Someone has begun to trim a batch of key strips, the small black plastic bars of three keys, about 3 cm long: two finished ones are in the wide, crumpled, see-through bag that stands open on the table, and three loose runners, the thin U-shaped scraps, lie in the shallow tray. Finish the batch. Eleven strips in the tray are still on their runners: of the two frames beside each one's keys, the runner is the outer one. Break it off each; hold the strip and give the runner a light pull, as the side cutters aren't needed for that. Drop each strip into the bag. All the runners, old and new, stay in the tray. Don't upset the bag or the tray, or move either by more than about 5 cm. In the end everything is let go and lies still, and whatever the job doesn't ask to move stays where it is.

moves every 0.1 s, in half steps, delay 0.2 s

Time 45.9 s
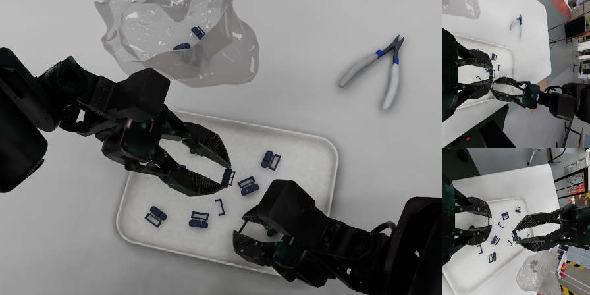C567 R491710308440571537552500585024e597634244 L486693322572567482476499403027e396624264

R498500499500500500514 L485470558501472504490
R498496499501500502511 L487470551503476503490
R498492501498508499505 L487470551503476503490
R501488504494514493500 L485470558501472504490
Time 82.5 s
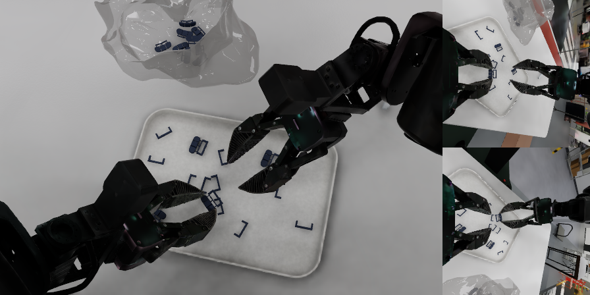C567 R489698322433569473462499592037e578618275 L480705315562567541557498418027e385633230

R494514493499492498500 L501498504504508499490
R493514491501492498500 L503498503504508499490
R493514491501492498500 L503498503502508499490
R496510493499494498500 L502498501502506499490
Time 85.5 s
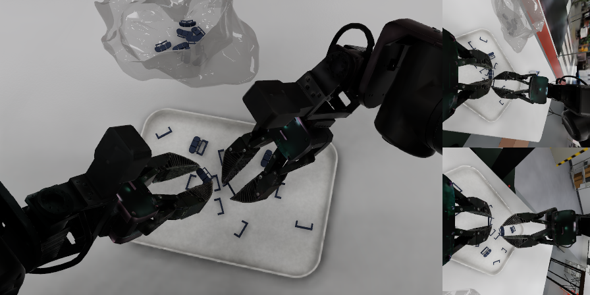C567 R487704319438571466452500588024e569621277 L478696324559567545562499421027e386633234

R507504504 L490458569501480502490
R505504505 L490460567500480500490
R505506505 L488462568498476501490
R505508505 L490460567498478501490
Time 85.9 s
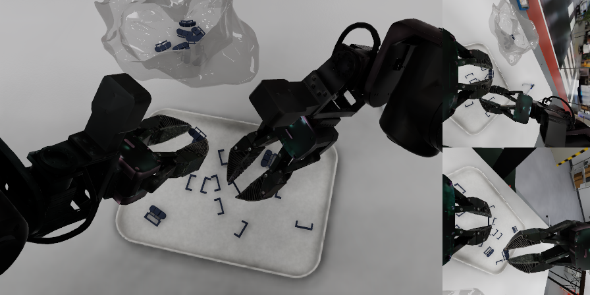C567 R489705320438571466452500588024e569621277 L476688336551569552573498432027e393637241

R505508503 L490462569499478502490
R505508503 L487466572499478502490
R503508503 L492468569498480501490
R503510503 L487476572498478501490
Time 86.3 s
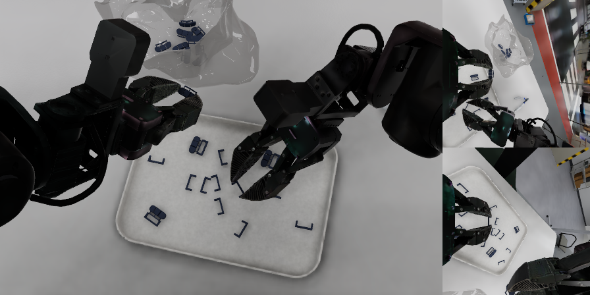C567 R490707320438571466452500588024e567622277 L474682349540571558583499444027e402640249

R502510501 L489480572498478501490
R502510501 L488484570498478501490
R501510502 L486494570498478501490
R501510502 L485506571498478501490
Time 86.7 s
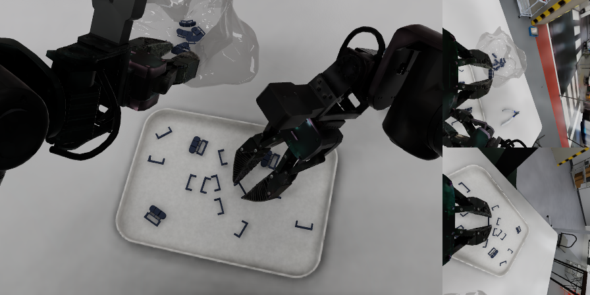C567 R491709321438571466452500588024e565623277 L472677363530572563591499458027e413640259

R501508502 L487510564498480501490e528476540
R501504502 L492506540498486501490e510478528
R500504500 L491512527497490503490
R500504500 L491520525499490502490
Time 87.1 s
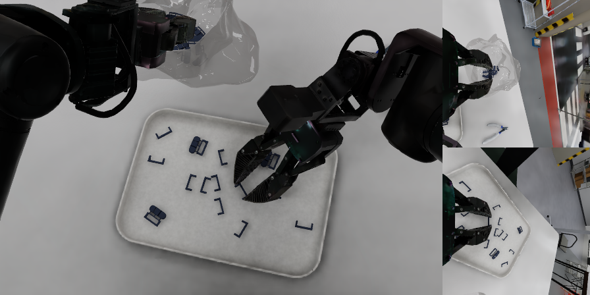C567 R491711321438571466452500588024e563624276 L469678376520573565596499472027e420637266

R500504500 L494520524498490501490
R501502502 L495518518498492501490
R501502502 L494512516501494502490
L496512514501494502490
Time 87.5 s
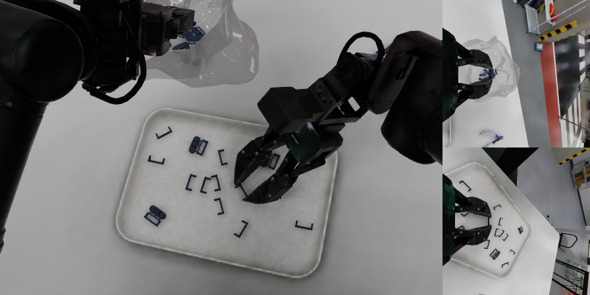C567 R491712321438571466452500588024e562624276 L467681381515574566598499478027e423635269

R498502501 L497512511498494501490
L497510511e497488511
R500502500 L495508512500496500490e493486510
L491508511501494502490
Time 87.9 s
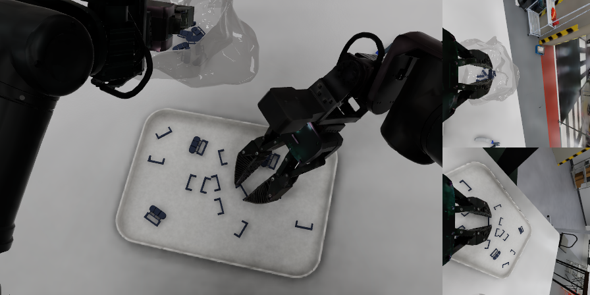C567 R491712321438571466452500588024e561624276 L467684384513574566598499482027e425635271

L495506505
hold
hold
hold
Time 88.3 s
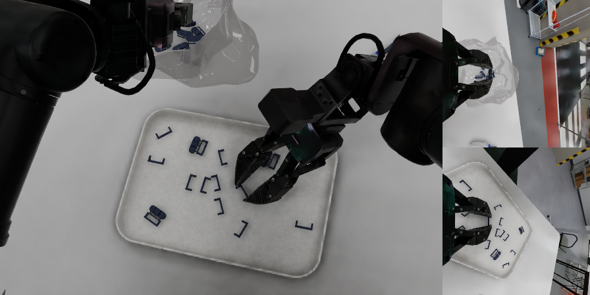C567 R491713321438571466452500588024e560625276 L466685385511574566599500484027e424633272

R500498500500500500514 L500500500500500500514
R500498500500500500514 L500498500500500500510
R502496501501506502511 L509490493499512502508
R503494503501510502505 L515484487497522505500
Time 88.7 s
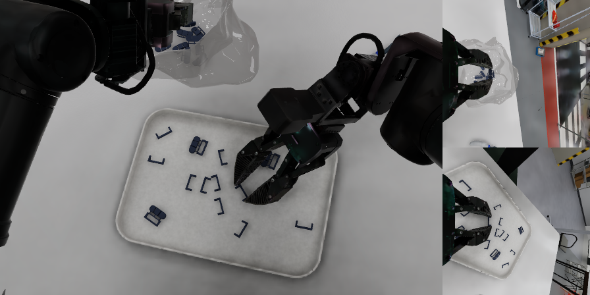C567 R491712321438571466452500588029e561625276 L466685385511574566599500485032e424633272

R504490499499510502500 L522474481498528507500
R501488498499510504500 L528470474498534509500
R506488498500512506500 L532470466498536509500
R510488497500514506500 L530476465496536509500
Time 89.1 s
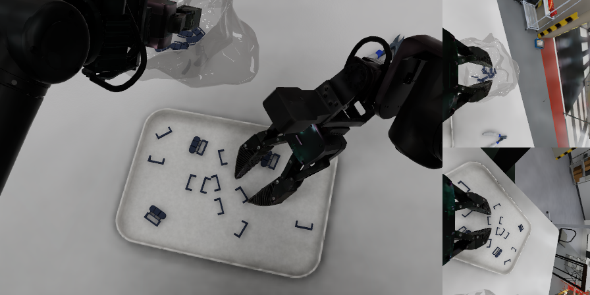C567 R492711321435570470458499591037e568624275 L470682382519576562595502468036e421629274

R512488497497514505500 L530484460496536507500
R512488497497514505500 L526486459498534509500
R512488499500516506500 L524494454496536509500
R513488496500516506500 L526500453496536509500e468460511
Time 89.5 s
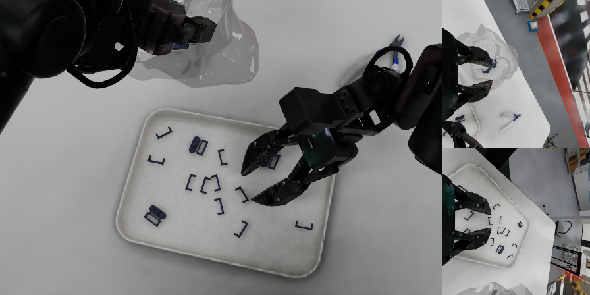C567 R494709322429567477468498595037e577624272 L477677374531579553583505445036e415623276

R515488496500516506500 L523504456498534509500
R514488498500516506500 L524510452498536509500
R516492498497516505500 L523516454496536509500
R516492498497514505500 L523520454496536509500
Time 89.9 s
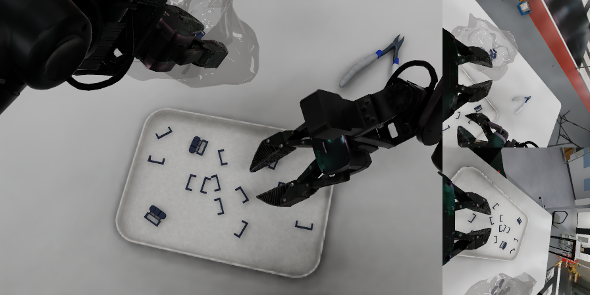C567 R496707322424564486479497598037e586623268 L483677364539582542566507425036e409616278

R516492498500514506500 L522524459498536509500
R516492498500516506500 L521530457496536509500
R517492495497516505500 L517534458496536509500
R516492498497516505500 L518536462496534507500
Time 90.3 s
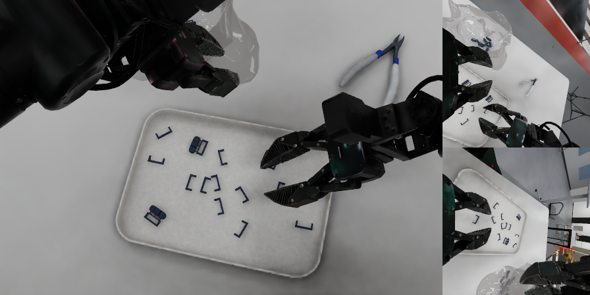C567 R499705322421561493489497599037e591623264 L488681357544584531546508412036e407612279

R516492500500516506500 L514540463496534507500
R516494498500516506500 L517540464496534509500
R517494495500516506500 L517542464496534509500
R515492496497514505500 L517540464496536507500
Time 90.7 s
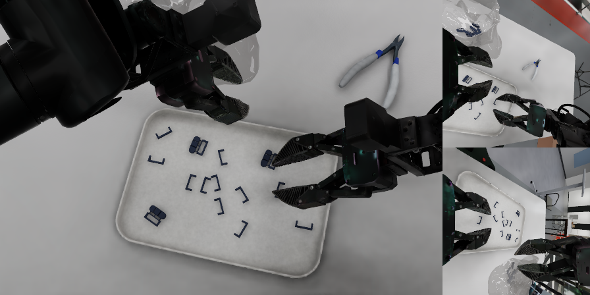C567 R503703323418557504503497600037e598622259 L493688347545588515518508402036e409609281

R518494497497514505500 L513544465494536508500
R516492500500516506500e520504469 L514544469496534509500
R512496497499510504500e512506478 L507526481497518505500
R507498496499508502500 L504524484497516505500
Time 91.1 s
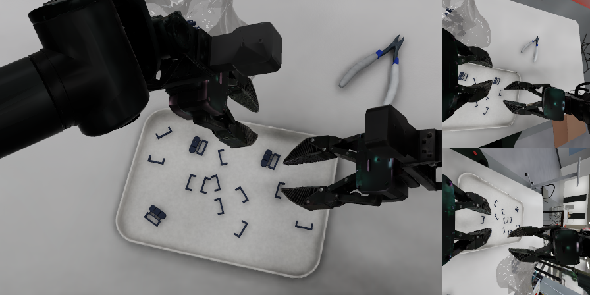C567 R506702323417554513514498599037e602622254 L497696340543590501491505401036e413609284

R508494500499510502500 L506528484497522505500
R512496497499510502500 L509530481497522505500
R508498498 L502518491499510502500
R503498497501504502500 L500516494499508502500
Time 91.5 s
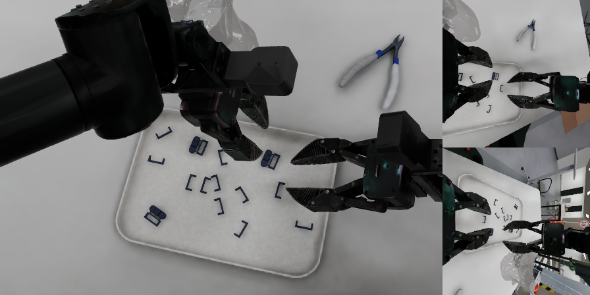C567 R508701323417552518520499598037e604622251 L499701337540592494478503403036e418609285

R504496499501504504500 L502518493497512503500
R506498498499504502500 L502520491497512503500
R506500500498506501500 L498518494499508502500
R504498501499506502500 L500516492499508502500
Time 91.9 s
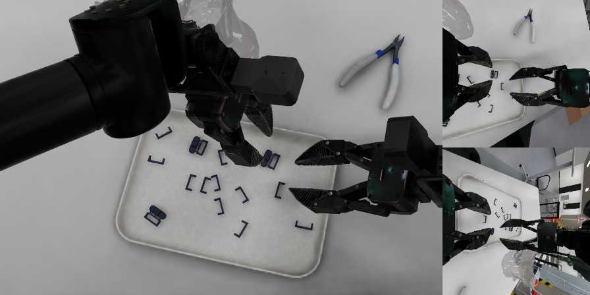C567 R509701323417551521524499597037e606622249 L500705336537592489468502405036e421610286

R503498497 L502516491499510502500
R506498498501504502500 L502516493499508502500
R504498501 L499510496
L499504496
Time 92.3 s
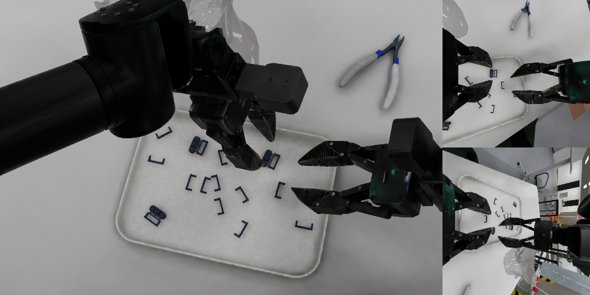C567 R510701323417550523527500596037e606622248 L500707335535593487462501407036e424611286

hold
hold
hold
hold
hold
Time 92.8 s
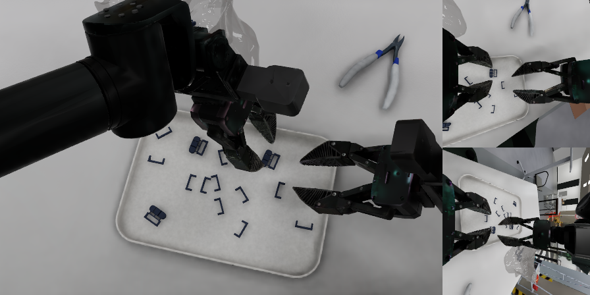C567 R511701323417550525528500596037e607622247 L500708335534593486461501408036e425612286

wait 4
R496500501 L501514502500502500500
R492502502 L503524503
R488504503 L502526501498504501500
R488504503 L503522503
R491504505 L501518504
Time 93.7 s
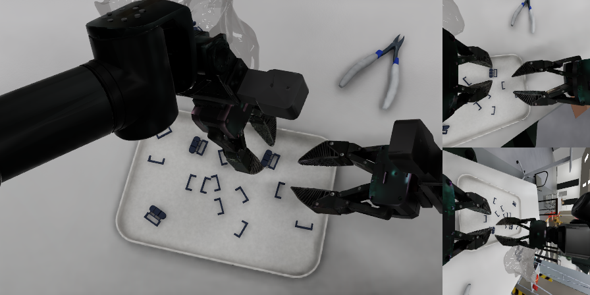C567 R510701323417549525528500596037e606622248 L501711334534593485460500409036e427613286

R491504505 L502514499
R491506505 L502506501502500499480
R490506503 L504502501501500498480
R488508503 L501504498499502498484
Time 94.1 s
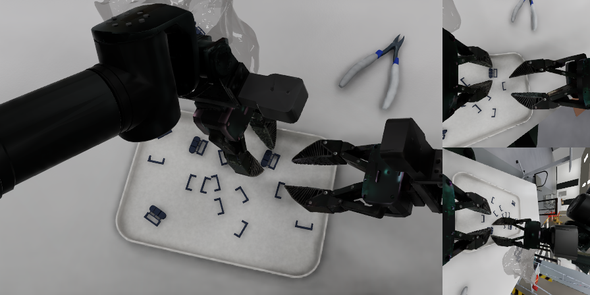C567 R508701324417549525529500596037e605623248 L500714335534593484459500409035e430615286

R485508504 L501504498500500500490
R483508505 L499492498500500500490
R483508505 L499478498500500500490
R485510504 L488466493500494500490
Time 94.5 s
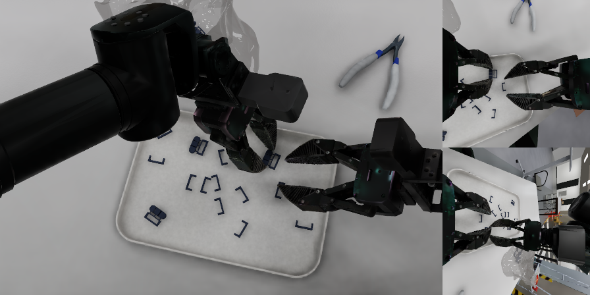C567 R505702325417549525529500596037e603624250 L501714335534593485458500409027e429614286

R487508504 L482462488500490500490
R490506503 L485470492502490499490
R492504502 L492478492501492498490
R494506502 L490484488499494498490
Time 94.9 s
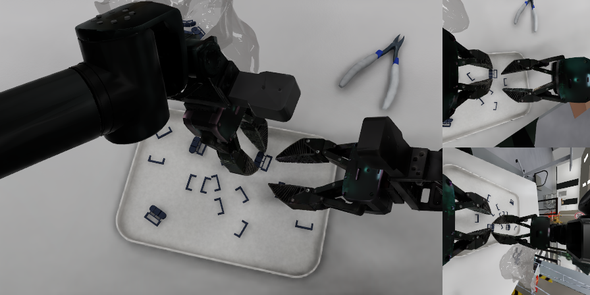C567 R502703325417549525529500596037e601626251 L497709333534593486463499407027e422612285

R494506502 L488488493499494498490
R494504502 L493488496501494498490e476504490
R496504501 L493490496502494499490e478506489
R496504501 L493492491
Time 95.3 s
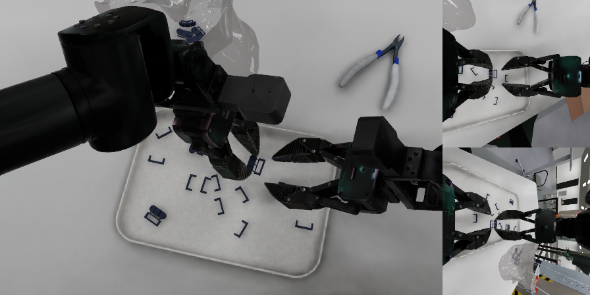C567 R501704326417549525529500596037e600626251 L494707330535593487467499406027e416610284

R496504501 L494492493499496498490
R496504501 L491492496502494499490
L498494499
L504496499
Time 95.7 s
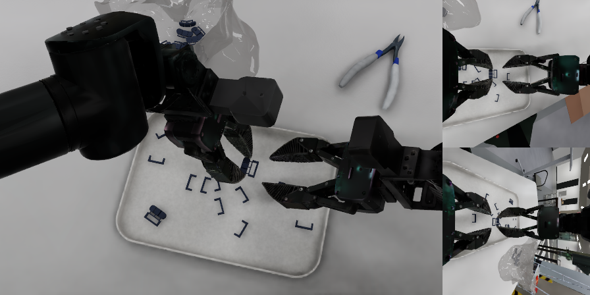C567 R500704326417549525529500596037e600626252 L492706329535593489470500404027e413611282

L505496503
L505496503
L503496503
L503496503
L502498501
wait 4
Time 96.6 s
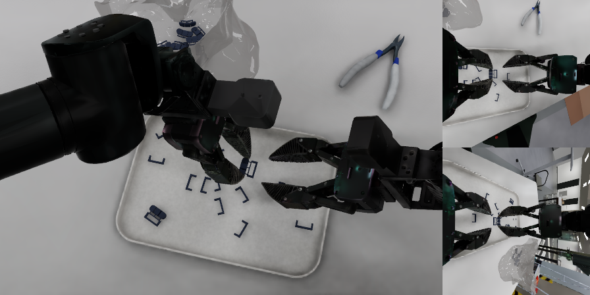C567 R500704326417550525528500596037e599627252 L492705329535593490471500404027e412611282

R490504503
R481506505
R479506506
R483506505
R488504503
R490500503
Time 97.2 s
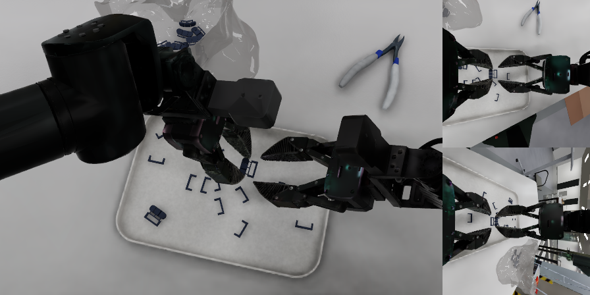C567 R497705327417550525528500596037e597628253 L492705329536593490471500404027e412611282

R495500504499500498477
R497500503500500500477
R498498501500500500482
R498498499500500500490
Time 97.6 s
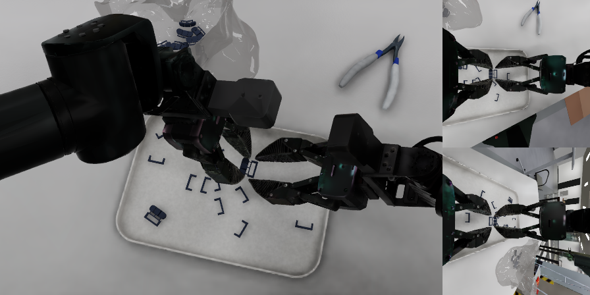C567 R495706328417550525528500596028e596628254 L492705329536593490471500404027e412611282

R503498497500500500491
R509498495501500502491
R515500494
R521502492
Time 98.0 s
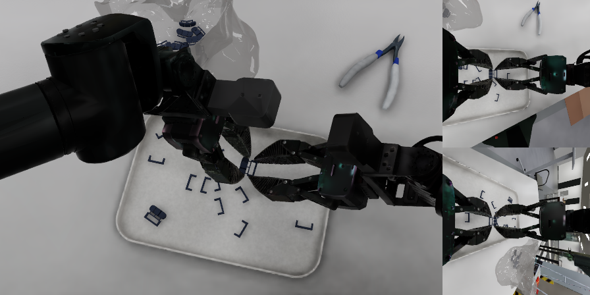C567 R496706328417550525529500596024e596628254 L492705329536593490471500404027e412611282

R518502497 L494484508501490498490
R513502501 L494464514502480493490
R507500504 L491448527504474491490
R512500505 L490444538504472491490
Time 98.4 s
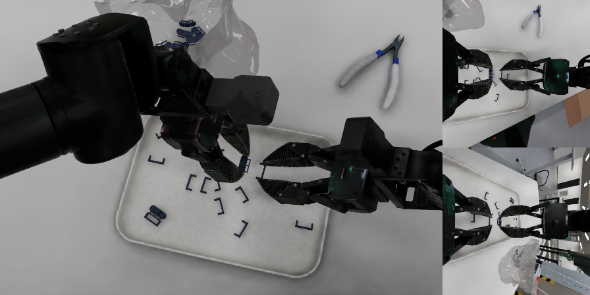C567 R498706327417550525528500596024e598628253 L492703330537592492476501403027e410610282

R509500504 L490458532504480493490
R510500506 L490460538504480493490
R510500506 L484456546504474491490
R508500506 L486462539504478493490
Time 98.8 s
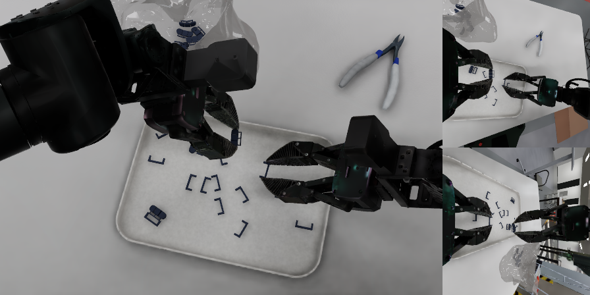C567 R500706327417550525528500596024e598628253 L489694336543590501494504400027e405608280

R508500506 L486466539502478493490
R510502506 L484462546502474491490
R507500504 L481468543504480493490
R507502504 L481472545504480493490
